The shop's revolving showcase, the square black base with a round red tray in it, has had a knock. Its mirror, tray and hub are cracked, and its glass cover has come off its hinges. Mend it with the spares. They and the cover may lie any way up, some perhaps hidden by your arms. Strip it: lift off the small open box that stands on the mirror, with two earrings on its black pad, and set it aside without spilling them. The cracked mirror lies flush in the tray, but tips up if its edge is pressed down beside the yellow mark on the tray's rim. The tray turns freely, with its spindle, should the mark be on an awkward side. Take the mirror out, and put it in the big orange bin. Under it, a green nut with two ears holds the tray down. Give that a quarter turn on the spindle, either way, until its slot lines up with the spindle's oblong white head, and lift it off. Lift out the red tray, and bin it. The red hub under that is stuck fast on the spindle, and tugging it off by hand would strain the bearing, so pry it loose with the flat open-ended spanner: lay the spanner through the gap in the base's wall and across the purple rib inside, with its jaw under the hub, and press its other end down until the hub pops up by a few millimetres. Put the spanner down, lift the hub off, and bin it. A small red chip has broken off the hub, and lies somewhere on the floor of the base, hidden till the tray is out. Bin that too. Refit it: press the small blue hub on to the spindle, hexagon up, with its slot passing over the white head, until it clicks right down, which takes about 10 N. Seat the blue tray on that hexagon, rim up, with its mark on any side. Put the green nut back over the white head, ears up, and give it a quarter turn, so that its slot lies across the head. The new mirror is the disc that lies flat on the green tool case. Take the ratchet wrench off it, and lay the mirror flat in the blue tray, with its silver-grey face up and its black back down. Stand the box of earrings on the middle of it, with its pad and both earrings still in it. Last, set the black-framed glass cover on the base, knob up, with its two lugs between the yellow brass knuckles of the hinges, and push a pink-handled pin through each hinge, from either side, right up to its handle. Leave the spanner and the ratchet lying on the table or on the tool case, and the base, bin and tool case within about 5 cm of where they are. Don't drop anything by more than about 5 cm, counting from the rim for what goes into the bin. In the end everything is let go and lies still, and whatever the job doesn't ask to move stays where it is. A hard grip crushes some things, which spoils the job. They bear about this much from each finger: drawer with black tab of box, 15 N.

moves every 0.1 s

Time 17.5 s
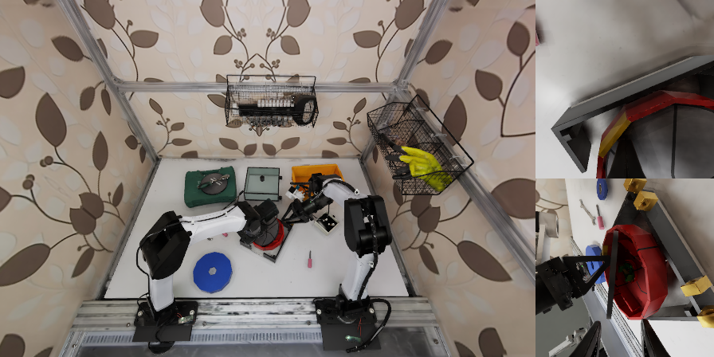C550 R514690360421557476554582516038 L484707354500597524576485563000

R495489502500500506500
R497492501500500504500
R498495501
hold
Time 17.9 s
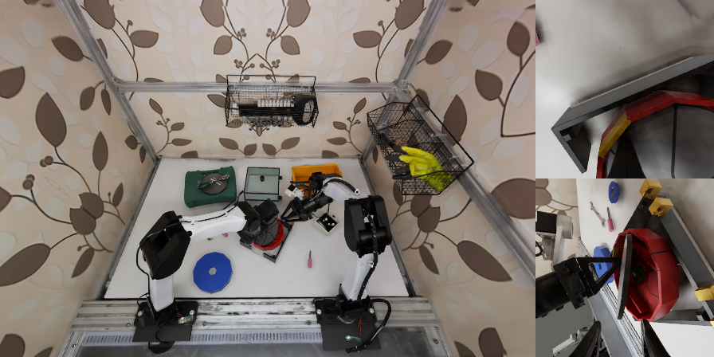C550 R513688360419553476551585516038 L484707354500597524576485563000

hold
hold
hold
R489509497494503498500
R478517493489507497500
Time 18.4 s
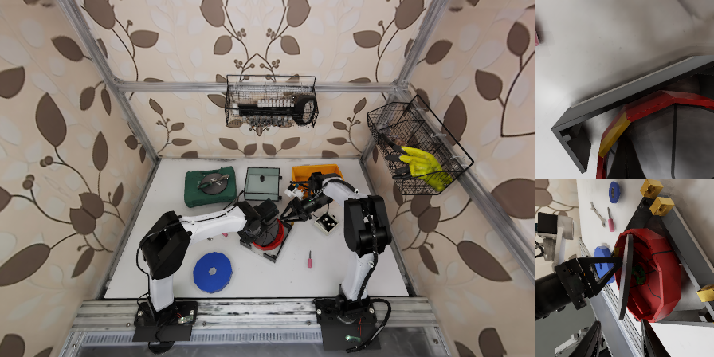C550 R512688360419553476551585514038 L484707354500597524576485563000

R474519492490506497500
R478517494493506498500
R487508503499505499500
R493504505501505500500
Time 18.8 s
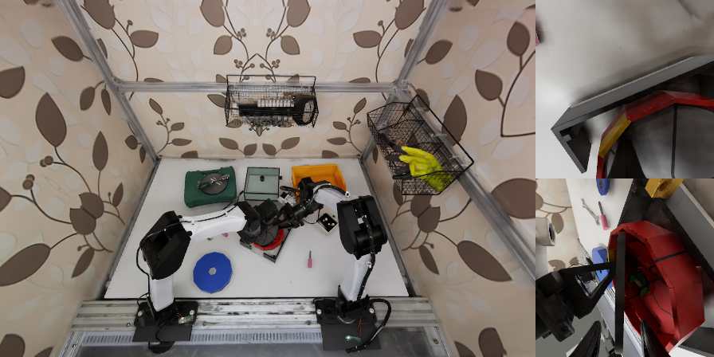C550 R505694357419553473554584505038 L484707354500597524576485563000

R496501504501503500500
R498500502
R499498501502501500492
R499498501502501500492
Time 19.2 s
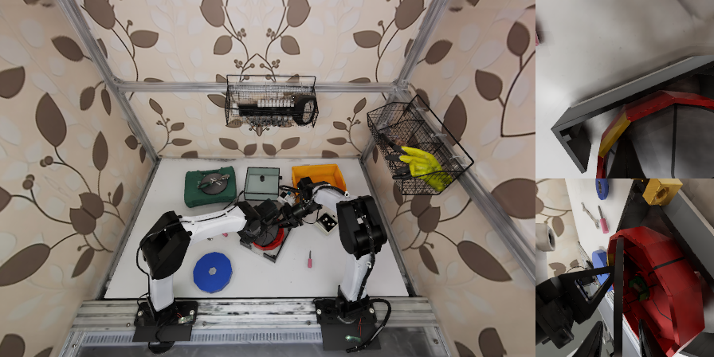C550 R504694357419553474554584504032 L484707354500597524576485563000

R499499501501501500484
R500499501501501500484
R500499500501501500485
R500499499501501500489
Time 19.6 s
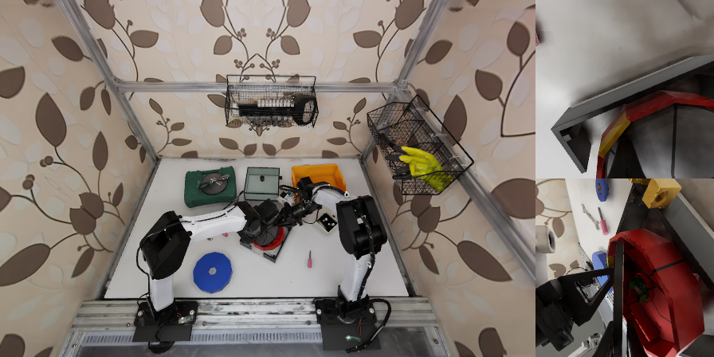C550 R504694357419553475553584504010 L484707354500597524576485563000

R501498499501501500491
R501498500501500499494
R501498500501500499495
R501498500501500499495
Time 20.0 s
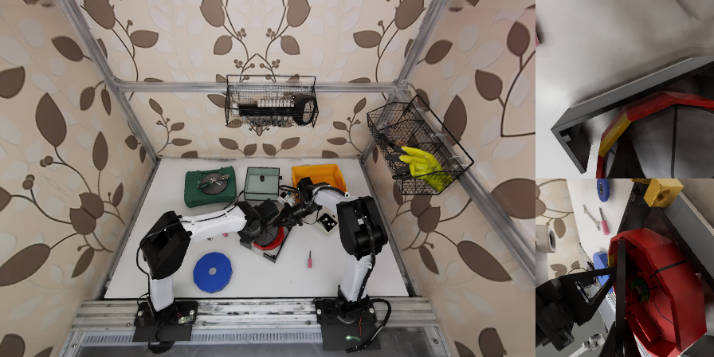C550 R504694357418552476553585504006 L484707354500597524576485563000

R501499500501500499495
hold
hold
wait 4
R509492502 L497485499
